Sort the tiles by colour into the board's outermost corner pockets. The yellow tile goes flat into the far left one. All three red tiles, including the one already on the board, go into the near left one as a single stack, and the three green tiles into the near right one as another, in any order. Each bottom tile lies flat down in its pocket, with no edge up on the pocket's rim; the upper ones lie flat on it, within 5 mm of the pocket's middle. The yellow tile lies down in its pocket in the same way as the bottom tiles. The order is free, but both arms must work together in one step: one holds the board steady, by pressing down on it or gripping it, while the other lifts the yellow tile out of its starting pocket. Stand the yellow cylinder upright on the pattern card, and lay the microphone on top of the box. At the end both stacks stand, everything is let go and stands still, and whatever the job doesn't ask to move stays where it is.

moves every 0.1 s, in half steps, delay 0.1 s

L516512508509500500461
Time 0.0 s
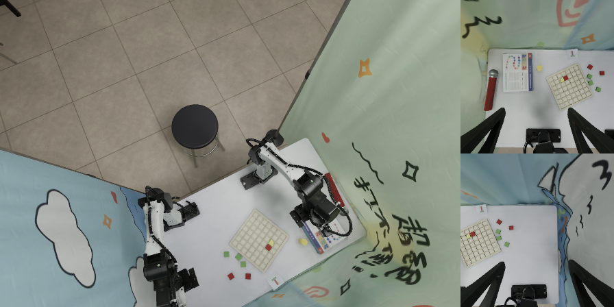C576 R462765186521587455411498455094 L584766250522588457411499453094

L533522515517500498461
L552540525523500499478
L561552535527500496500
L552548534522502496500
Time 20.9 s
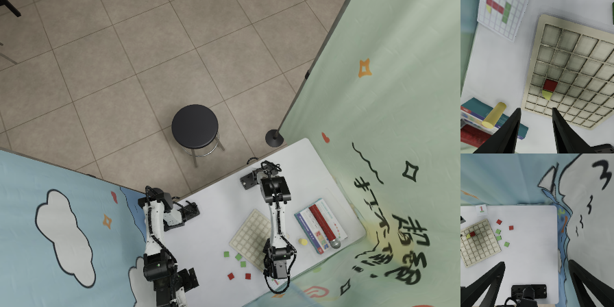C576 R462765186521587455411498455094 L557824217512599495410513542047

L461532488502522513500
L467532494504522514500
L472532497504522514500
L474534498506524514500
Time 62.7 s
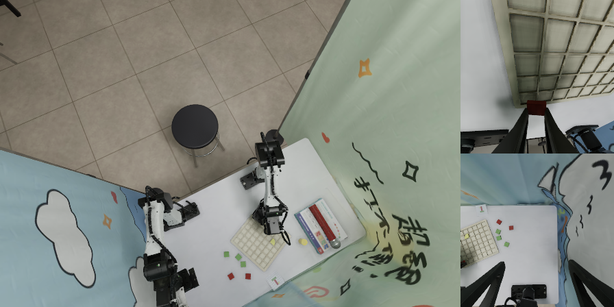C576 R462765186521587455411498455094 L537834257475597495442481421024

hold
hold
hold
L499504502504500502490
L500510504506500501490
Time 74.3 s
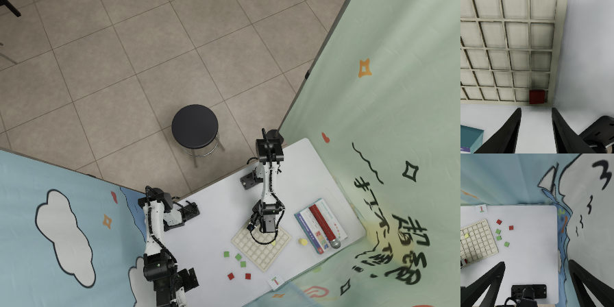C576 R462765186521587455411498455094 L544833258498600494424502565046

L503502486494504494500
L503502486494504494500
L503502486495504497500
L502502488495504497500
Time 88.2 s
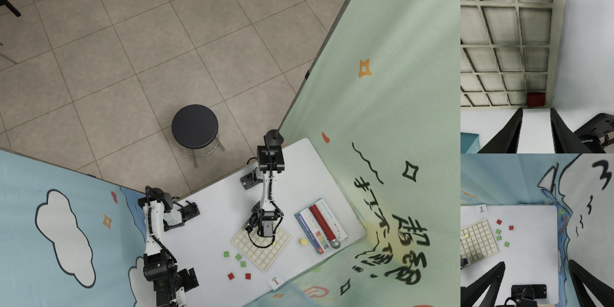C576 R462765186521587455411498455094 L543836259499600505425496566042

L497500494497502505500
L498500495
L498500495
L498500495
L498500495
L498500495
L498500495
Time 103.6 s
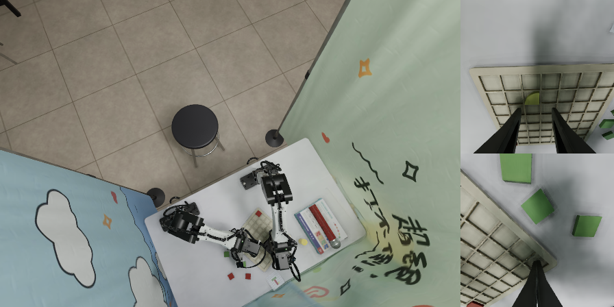C576 R512838225501600493401499486000 L555834224500600497433497425046

L508504502502500501500
L502510501504502502500
L501514503506502501500
L502508501
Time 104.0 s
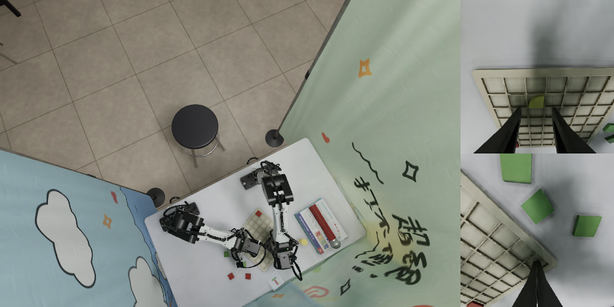C576 R512838225501600493401499486000 L556836225500600498434499425046

L502506501
L502506501502502501500
L500504500
L501510503504502502500
L500500500500500500500
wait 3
R498504499 L500500500500500500470
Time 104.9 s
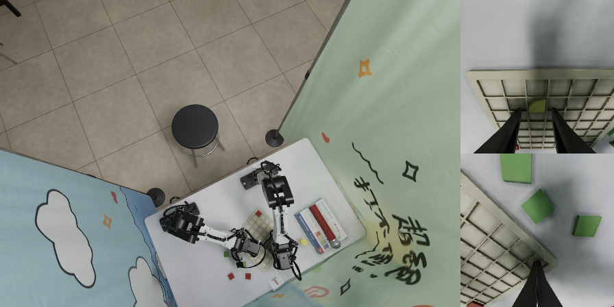C576 R512838225501600493401499486000 L556837226499600500434500425046

R497506501 L498500499500500500470
R497506501 L499484493494500499483
R497506501 L498468490489500499494
R497506501 L500456487485500499494
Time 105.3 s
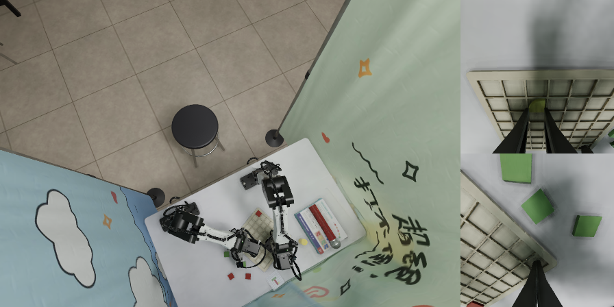C576 R512838225501600493401500486000 L556837226500600500434500425022

R497506501 L499444484481500497494
R497506501 L503442486481500497504
R497506501 L506446489485500499500
R497506501 L510454494492514498500
R497506501 L514458496498530499500
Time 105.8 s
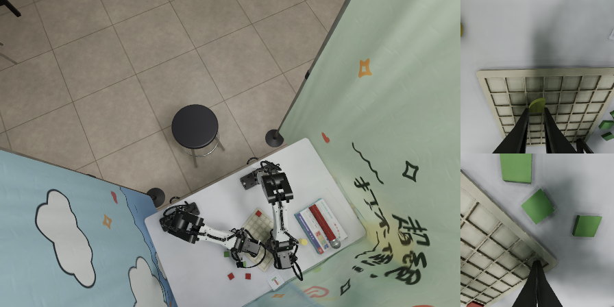C576 R512838225501600493401500486000 L557833224501600495434497425022

R497506501 L519456499502542496500
R497506501 L520454497504550497500
R497506501 L521460502506554497500
R497506501 L526468507511556497500
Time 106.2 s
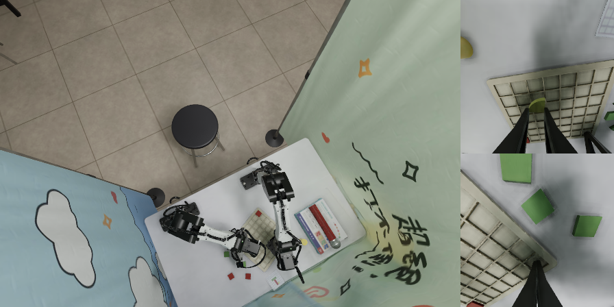C576 R512838225501600493401500486000 L560830224501600495422498437022

R497506501 L528476511513556493500
R497506501 L529480513513556493500
R497506501 L529480513513558493500
R497506501 L533480511513558493500
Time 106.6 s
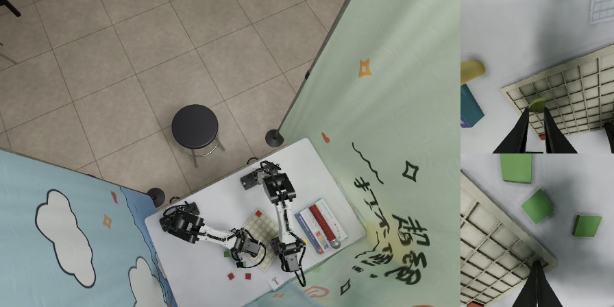C576 R512838225501600493401500486000 L564828225503600499409502459022

R497506501 L534480509511558492500
R497506501 L533482511509558491500
R497506501 L533484511509558491500
R497506501 L532486508509558491500
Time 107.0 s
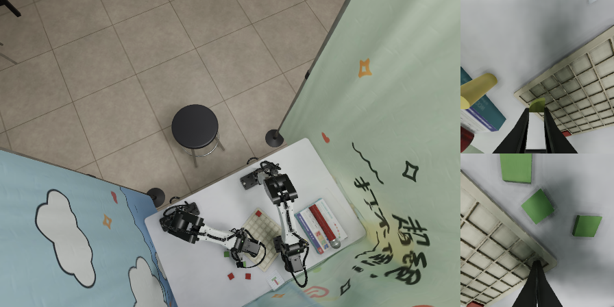C576 R512838225501600493401500486000 L569828226507600502402507484022

R497506501 L532488508508556489500
R497506501 L530490507508556489500
R497506501 L528492506507558488500
R496506503 L528496506504558488500
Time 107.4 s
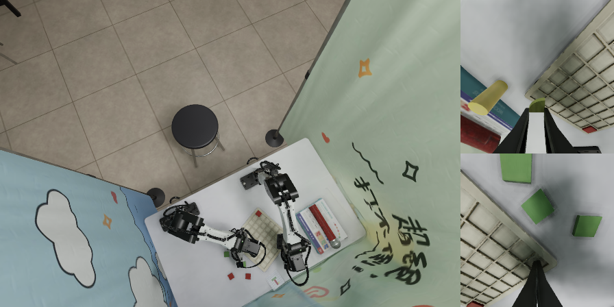C576 R512838225501600493401500486000 L573828227513599504401512511022

R499506502 L527498505502558488500
R497506501 L526494502499558488500
R497506501 L522488496496558486500
R497506501 L523484492491558486500
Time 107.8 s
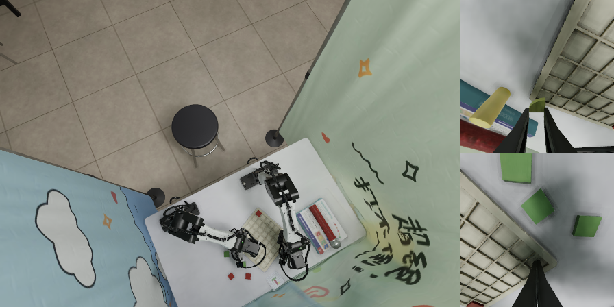C576 R512838225501600493401500486000 L576832230517598506408514537022

R497506501 L520480488488556485500
R497506501 L518480487488556485500
R497504501 L513482489490542488500
R499504502 L507484488494528494500
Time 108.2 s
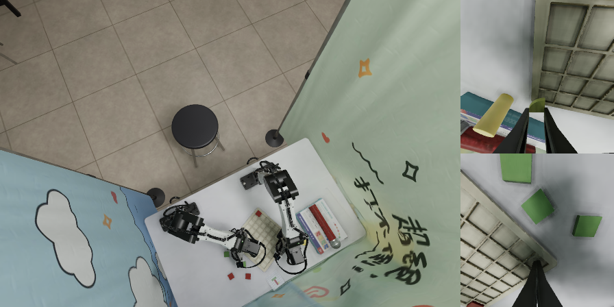C576 R512838225501600493401500486000 L578834231522597500422518560022

R499502502 L503484490496516498500
L498488495498510499500
R500500500 L494492499500508500500
L494492499
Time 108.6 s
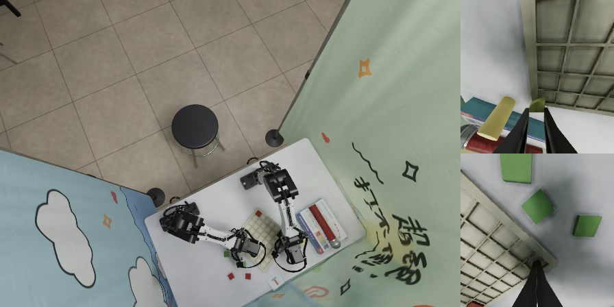C576 R512838225501600493401500486000 L578834230523597499427518566022

L496492500
L496492500
L496492500
L496492498
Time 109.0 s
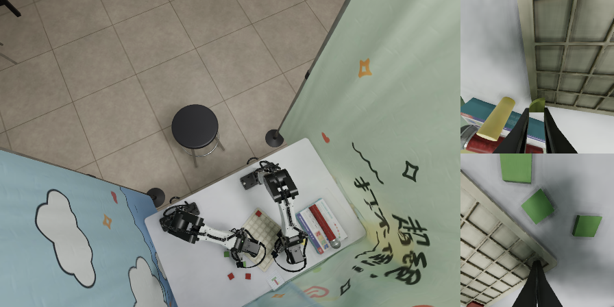C576 R512838225501600493401500486000 L578834230523597499428518567022

L496490498
L495490497
L495490497
L495490497
L496490498
L496490498
L498490499
L498490499
L496490498
L496490498
L496490498
L498490499
L498490499
L498490499
L496492498
L498490499
L498492499
L498492499
L498492499
L498492499
L498492499
L498498499502502501500
L499504502504504500500
L499510502506506501500
L499510502504506500500
L498514504506504501500
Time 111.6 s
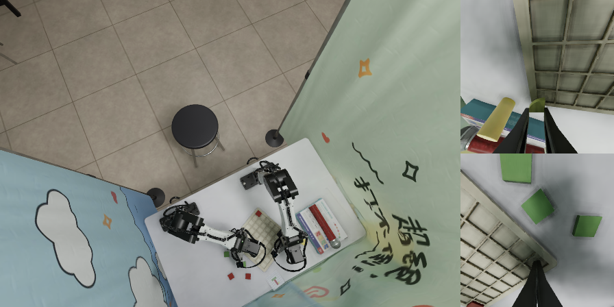C576 R512838225501600493401500486000 L578834231523597499429517569022

L497518505508502502500
L497524505510502503500
L498528508510502503500
L497532510512502504500
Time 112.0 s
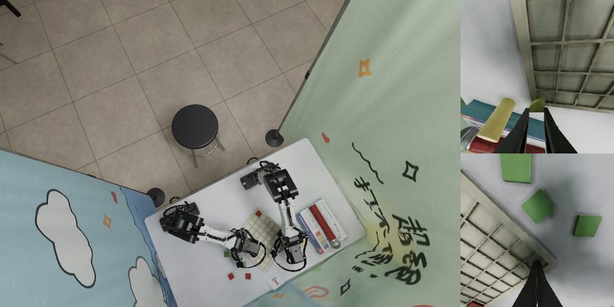C576 R512838225501600493401500486000 L578835231523597500430517570022

L497532510512500504500
L497534510512500504500
L496534512512500504500
L500500500500500500500
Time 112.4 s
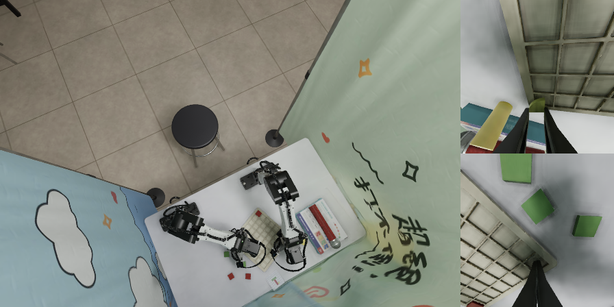C576 R512838225501600493401500486000 L578836231522597502430515570022

hold
hold
hold
L500500500
L500498500
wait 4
L496498500
L489496499
L485496499
L480496499
L477496501
L476496503
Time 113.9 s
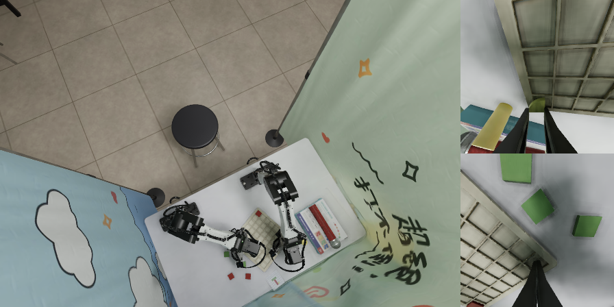C576 R512838225501600493401500486000 L576836230523597501432515571022

L482496504
L487498507
L490498506
L490498506
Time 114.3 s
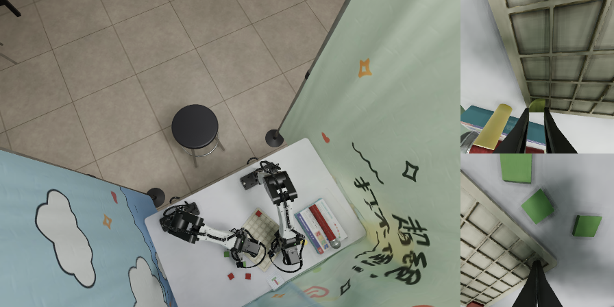C576 R512838225501600493401500486000 L575836230523597501432515571022

L488498505
L490498506
L490498506
L490498506
L488498505
L488498505
L490498506
L491498504
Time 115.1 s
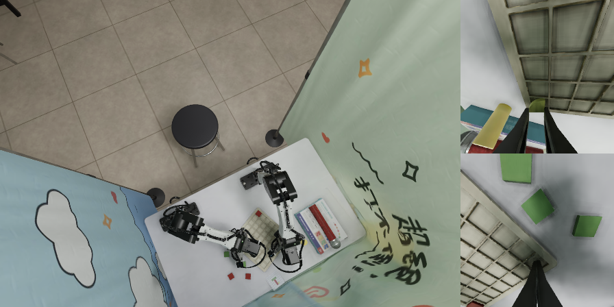C576 R512838225501600493401500486000 L575836230523597502431515571022

L491498504
L491500504
L491500504
L491500504
L492498502
L492498502
L494498503
L495500502
L495500502
L495500502
L495500502
L495500502
L495500502
L494500503
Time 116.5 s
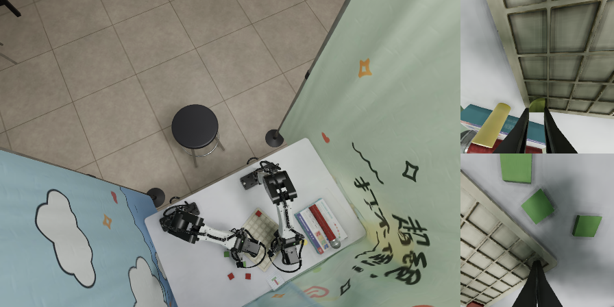C576 R512838225501600493401500486000 L574836231523597502431515571022

L493502505501498503500
L493502505
L494502503
L494502503
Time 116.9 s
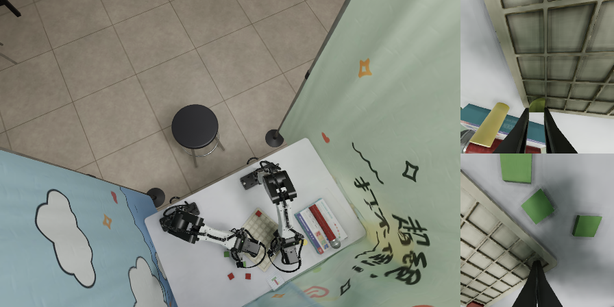C576 R512838225501600493401500486000 L574836231523597502430515570022

L494502503
L494502503
L494502503
L494502503
L494502503
L495504502
L495504502
L495504502
L495504502
L495504502
L495504502
L495502502
L495502502
L495502502
L495502502
L495502502
L496502503
L496502503
L496502503
L496502503
L496502503
L496502503
L496502503
L496502503
L497500501502500501515
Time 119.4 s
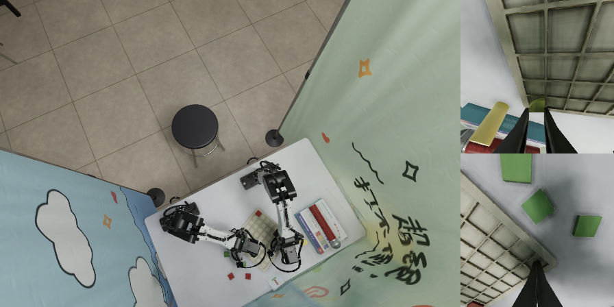C576 R512838225501600493401500486000 L574835231523597502430515569022

L501498498500500500515
L502498496498500499511
L518494491495496493500
L524492490494496490500
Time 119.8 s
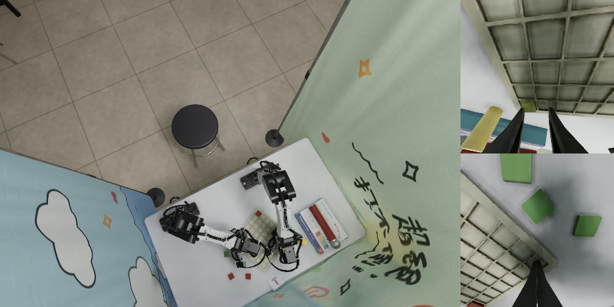C576 R512838225501600493401500486000 L571836233519598504430511571036

L527490487494496490500
L528490485494496490500
L528490485494496490500
L528488485492496489500
L528488485493496487500
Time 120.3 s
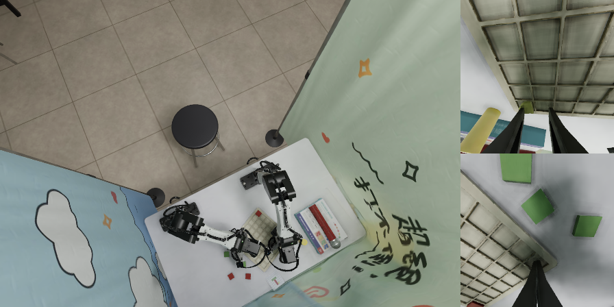C576 R512838225501600493401500486000 L570837233518598504430510571036

L528488485493496487500
L528488485493496487500
L528488485493496487500
L528488485493496487500
L528490485492496489500
L526490485494496490500
L522490484493496492500
L520490483493498492500
L520490483493498492500
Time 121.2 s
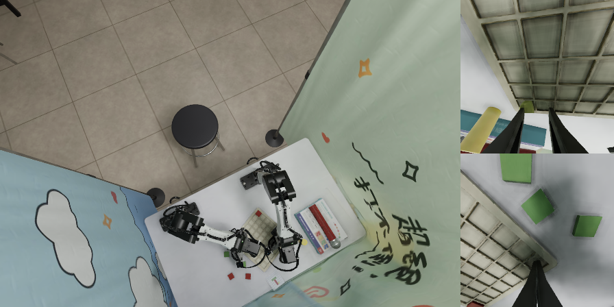C576 R512838225501600493401500486000 L571837233519598504430510571037

L520490483493498492500
L520490483493498492500
L520490483493498492500
L517490484492498494500
L515492485494498494500
L511492488495498497500
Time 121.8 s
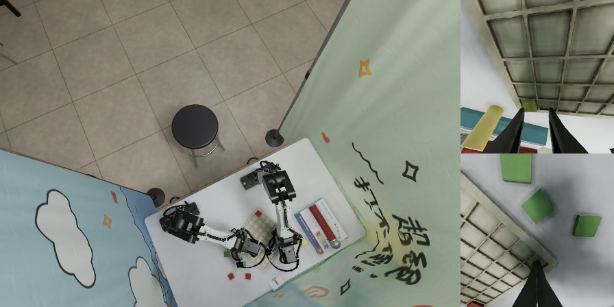C576 R512838225501600493401500486000 L572836232521598504431513571037

L508494489
L507494490
L507494490
L505482491492500498500
L502472492490500497500
L503460490486500497500
L503458490484500496500
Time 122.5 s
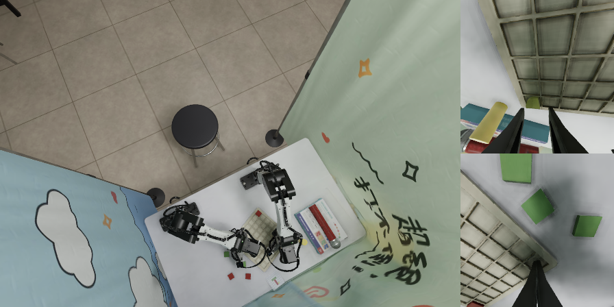C576 R512838225501600493401500486000 L572834231523597500431516570037

L501474494490500497500
L501490498
hold
L499504502
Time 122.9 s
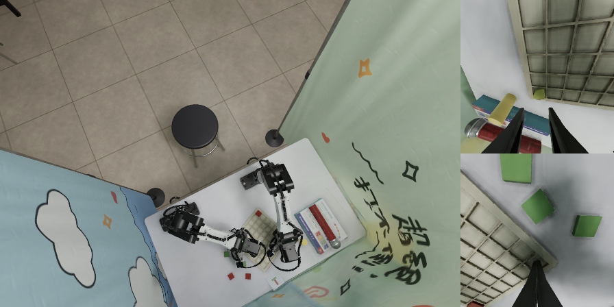C576 R512838225501600493401500486000 L573829230524597494431522569037

L499504502
L500504500
L499504502
L499504502
L499504502
L500504500
L499504502
L499504502
L499504502
L499504502
L499504502
L499504502
L500504500
L499504502
L499504502
L499504502
L500504500
L500504500
L499504502
L499504502
L500504500
L513508505502498510464
L523510508501496516464
L528512511499496522483
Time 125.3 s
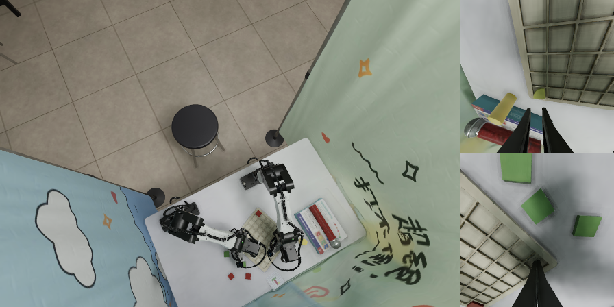C576 R512838225501600493401500486000 L574829231524597494430521568009

L518512505500500521500
L504516497499504522500
L495520493499506522500
L497524494499504522500
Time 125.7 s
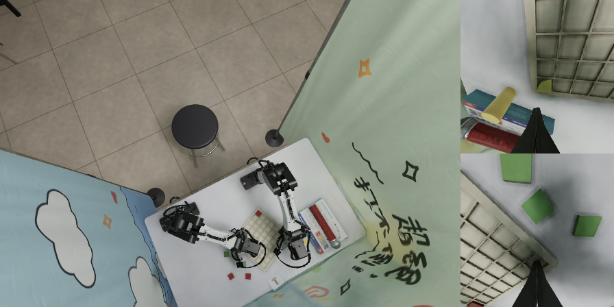C576 R512838225501600493401500486000 L579830233519598495426518565000

L499524493498502521500
L500522491497502523500
L499520488496504520500
L496516486495504518500
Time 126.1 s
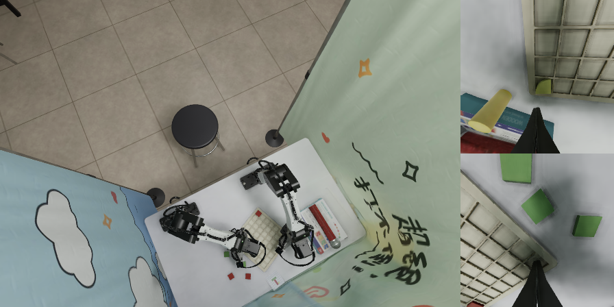C576 R512838225501600493401500486000 L580833234512599496424512564000

L495510484495506513500
L493508483494504511500
L495508484497504510500
L497506485497504510500
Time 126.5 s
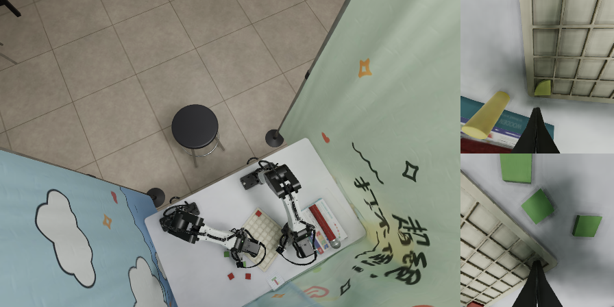C576 R512838225501600493401500486000 L580833234509599495424510565000

L496506486497504510500
L496506486497504510500
L495508488498502508500
L495508488498502508500
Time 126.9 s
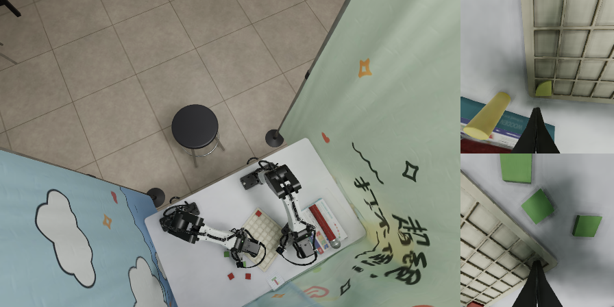C576 R512838225501600493401500486000 L580833234509599495425510565000

L495506488498502508500
L495508488498502508500
L495508488498502508500
L495508488498502508500
L495508488498502508500
L495508488498502508500
L497506489496502507500
L498502492497502505500
L500498496
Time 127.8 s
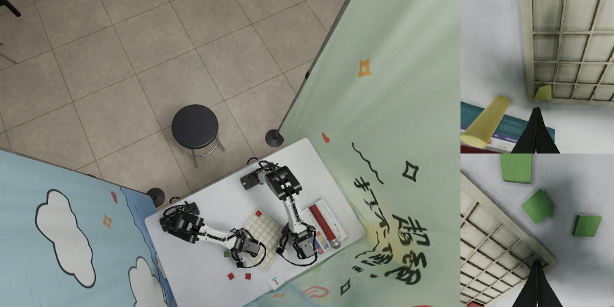C576 R512838225501600493401500486000 L579834233506600495425508565000

L500498496
hold
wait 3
L499506502
L498512504504500502500
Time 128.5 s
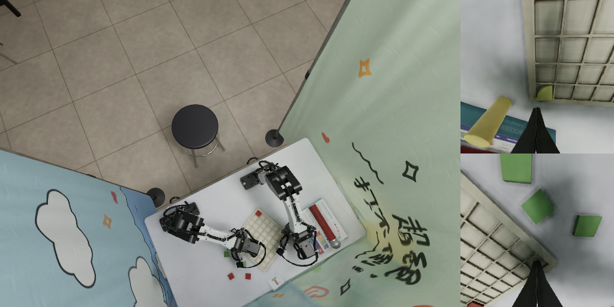C576 R512838225501600493401500486000 L579834232506600494425508565000

L497518505506500501500
L496520507508500502500
L497518505506500501500
L497514505506500501500
